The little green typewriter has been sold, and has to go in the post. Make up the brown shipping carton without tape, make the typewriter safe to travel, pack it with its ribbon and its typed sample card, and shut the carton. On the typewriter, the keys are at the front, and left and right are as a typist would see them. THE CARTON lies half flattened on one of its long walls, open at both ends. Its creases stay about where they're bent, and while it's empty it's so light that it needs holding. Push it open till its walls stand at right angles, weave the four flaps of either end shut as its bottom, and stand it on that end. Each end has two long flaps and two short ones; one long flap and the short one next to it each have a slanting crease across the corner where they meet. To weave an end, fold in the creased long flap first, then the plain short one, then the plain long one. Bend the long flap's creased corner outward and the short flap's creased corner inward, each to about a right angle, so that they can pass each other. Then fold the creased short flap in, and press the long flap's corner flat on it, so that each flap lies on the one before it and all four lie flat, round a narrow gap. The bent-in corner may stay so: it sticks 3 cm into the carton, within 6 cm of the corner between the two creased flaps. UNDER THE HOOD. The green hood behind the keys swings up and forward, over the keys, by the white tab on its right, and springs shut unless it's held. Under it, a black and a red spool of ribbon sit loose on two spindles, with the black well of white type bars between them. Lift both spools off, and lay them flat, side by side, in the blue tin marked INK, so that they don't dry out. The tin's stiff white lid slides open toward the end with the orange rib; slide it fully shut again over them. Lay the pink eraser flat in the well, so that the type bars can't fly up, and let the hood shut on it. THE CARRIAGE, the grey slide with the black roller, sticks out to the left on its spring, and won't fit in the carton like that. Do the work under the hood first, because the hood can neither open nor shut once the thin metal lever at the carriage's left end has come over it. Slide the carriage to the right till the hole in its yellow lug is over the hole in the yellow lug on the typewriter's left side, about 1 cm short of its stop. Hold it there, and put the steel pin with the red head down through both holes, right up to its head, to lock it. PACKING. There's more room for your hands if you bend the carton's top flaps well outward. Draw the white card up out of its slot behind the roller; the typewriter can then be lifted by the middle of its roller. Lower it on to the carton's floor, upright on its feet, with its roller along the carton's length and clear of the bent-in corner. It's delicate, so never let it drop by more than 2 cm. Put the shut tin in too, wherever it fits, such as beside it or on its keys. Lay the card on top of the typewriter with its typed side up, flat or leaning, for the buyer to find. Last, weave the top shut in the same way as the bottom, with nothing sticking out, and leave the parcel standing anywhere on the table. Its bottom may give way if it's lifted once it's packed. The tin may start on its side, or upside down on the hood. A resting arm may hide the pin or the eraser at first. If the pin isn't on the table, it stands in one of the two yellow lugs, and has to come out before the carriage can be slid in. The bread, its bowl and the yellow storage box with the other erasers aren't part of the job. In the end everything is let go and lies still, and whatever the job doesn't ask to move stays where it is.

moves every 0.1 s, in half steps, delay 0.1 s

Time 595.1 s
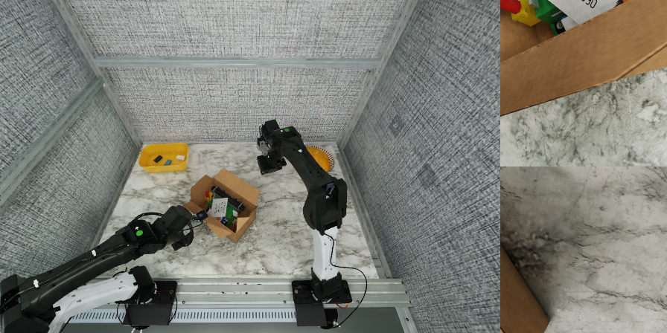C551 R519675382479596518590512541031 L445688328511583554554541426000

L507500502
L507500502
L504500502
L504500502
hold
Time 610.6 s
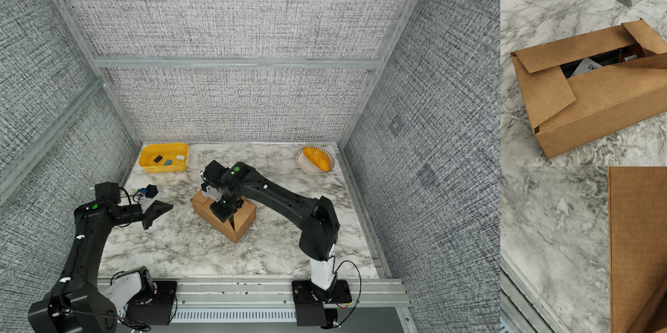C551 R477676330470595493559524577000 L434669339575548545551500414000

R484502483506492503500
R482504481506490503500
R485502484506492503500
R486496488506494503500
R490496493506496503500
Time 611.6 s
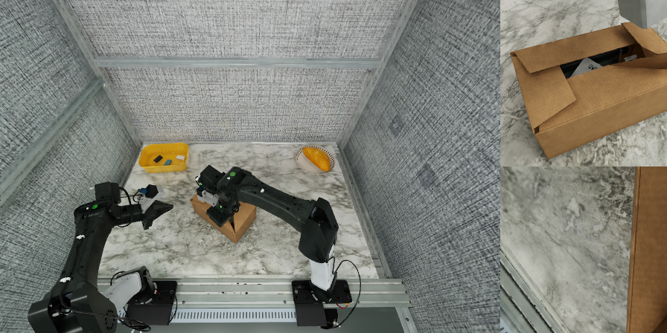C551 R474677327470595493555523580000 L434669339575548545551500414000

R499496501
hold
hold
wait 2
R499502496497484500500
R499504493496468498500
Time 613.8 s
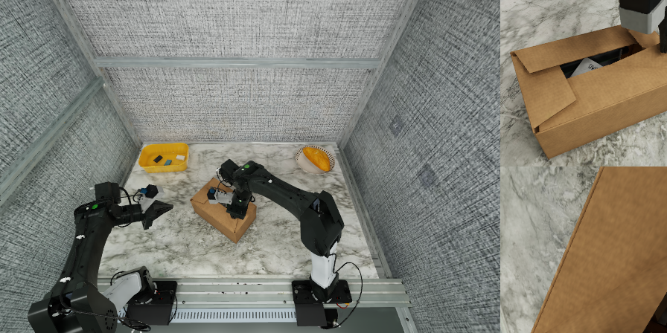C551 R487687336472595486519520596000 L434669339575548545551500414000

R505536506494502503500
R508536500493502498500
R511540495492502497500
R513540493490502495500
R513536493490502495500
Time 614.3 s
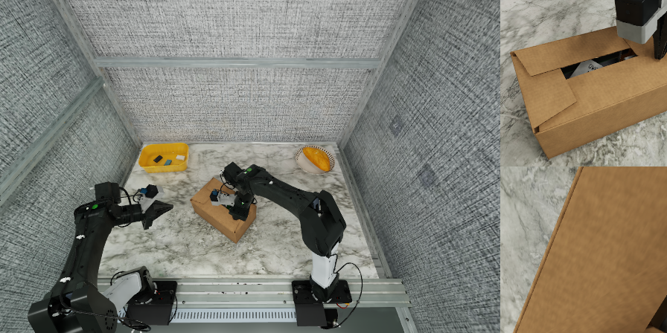C551 R488690337471595486518519596000 L434669339575548545551500414000

R514540492489502494500
R517544489487502493500
R516540488489500491500
R513536485490500490500
R512536486490500490500
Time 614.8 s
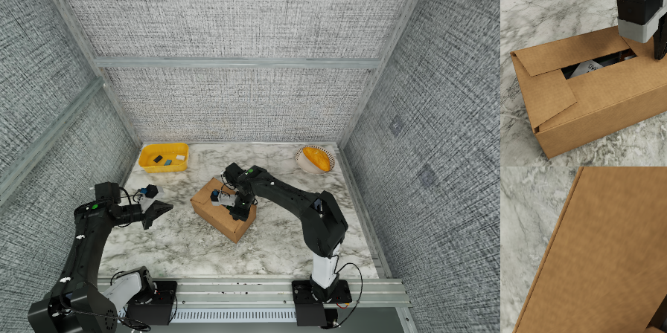C551 R488690337469594487518519596000 L434669339575548545551500414000

R514536489490500490500
R516538491489502488500
R517538489489502488500
R514536489490502490500
R516536491490502490500
R516536491490502490500
R513536490490502490500
R513536490490502490500
R513536490490502490500
R514536492490502490500
R514536492490502490500
R514536492490502490500
R513536490490502490500
R522508482486500485500
R530480474481502482500
R531478471481500482500
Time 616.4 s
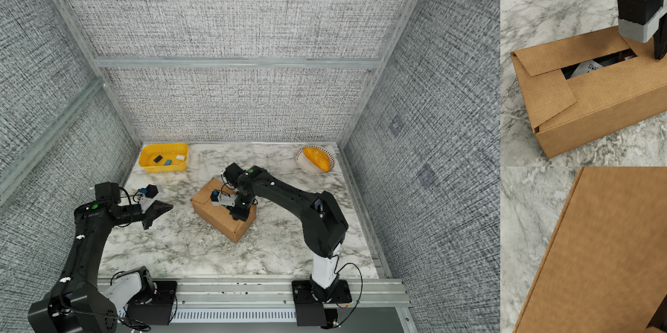C551 R489690336471595486518520596000 L434669339575548545551500414000

R523454481485502487500
R516438488489502491500
R513442493490502493500
R519442496496500498500
R528448495497500500500
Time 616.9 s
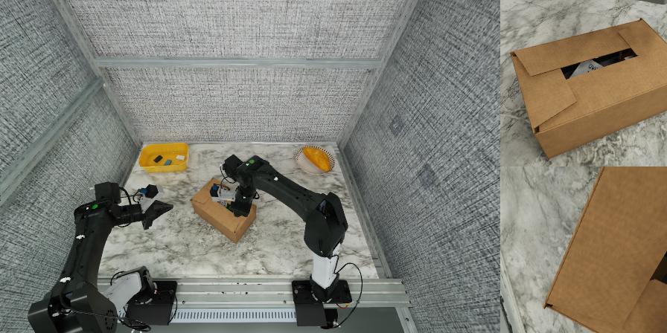C551 R490678335473595484518521596000 L434669339575548545551500414000

R548454493503496503520 L500500500500500500540
R561448498510496510520 L500500500500500500540
R580454488508496512535 L500500500500500500540
R584470478505496509521 L500500500500500500521
R574486474501496504511 L500500500500500500514
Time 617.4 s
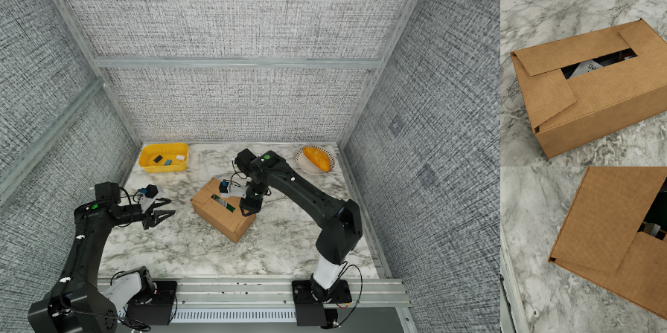C551 R502670334470595489517516597038 L434669339575548545551500414057

R547494477497494503500
R539494483497498503521
R534494487496500504521
R536494485496502504511
R530490485496502504500
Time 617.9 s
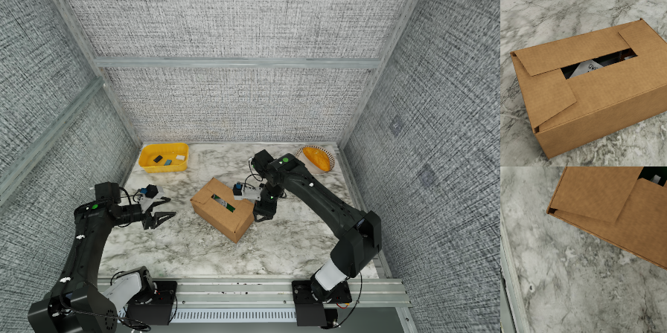C551 R511670332470595491516514598058 L434669339575548545551500414059

R524492485496502504500
R522494485493502504500
R522494485493504504500
R520494486493504504500
R517492484494504505500
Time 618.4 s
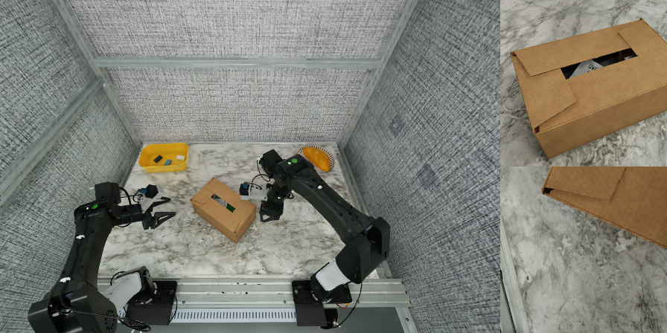C551 R515669332469595493517513598058 L434669339575548545551500414059

R513494485494502505500
R508494485493502504500
R502496487493500504500
R500496489493500504500
R500496489493502504500
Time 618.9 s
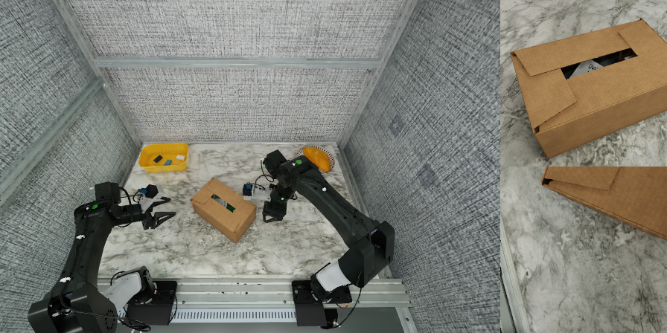C551 R516669331469595493517512598058 L434669339575548545551500414059

R500496489493502504500
R502496490493502504500
R500498492494502503500
R500498494
hold
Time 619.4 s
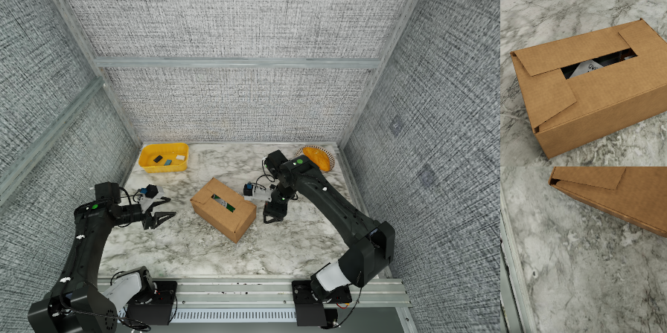C551 R517669330467594490518516597058 L434669339575548545551500414059

hold
hold
hold
hold
hold
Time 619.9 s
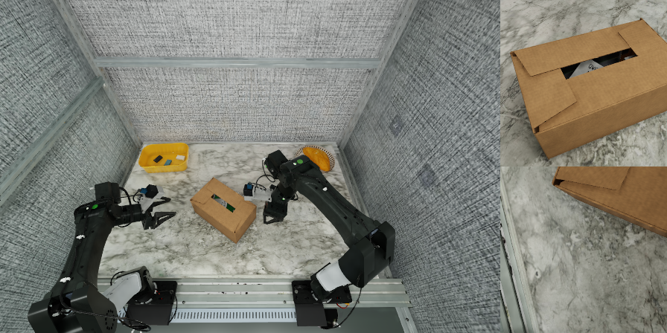C551 R516669329467594490517516597058 L434669339575548545551500414059

hold
hold
hold
hold
hold
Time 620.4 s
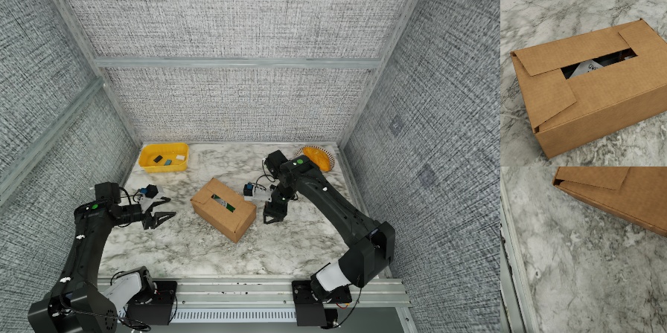C551 R516669329467594490517516597058 L434669339575548545551500414059

hold
hold
hold
hold
hold
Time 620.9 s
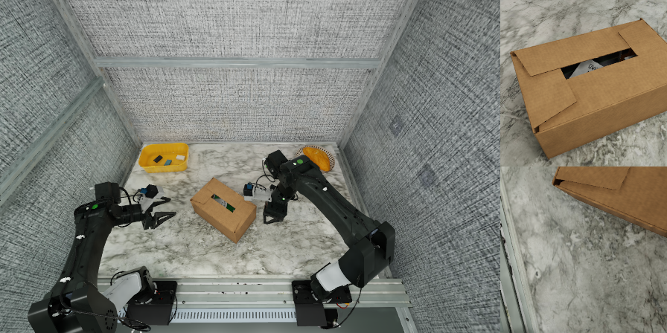C551 R516669329467594490517516597058 L434669339575548545551500414059

done
